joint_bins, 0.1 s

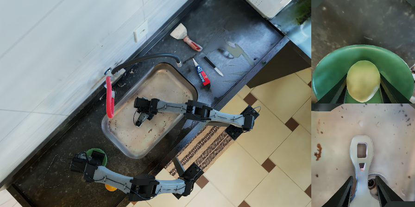R joints 35 166 129 -35 -18 -65, 444 140 19, 5 42 -91, 97 18 13, 52. L joints 31 139 120 -61 0 4, 437 494 195, 15 9 -98, 45 -89 -1, 62. Camera 350 117 1409, 6 -6 -100, -71 -71 0

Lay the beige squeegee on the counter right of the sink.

128 127 127 129 127 127 27 128 128 128 127 128 128 213
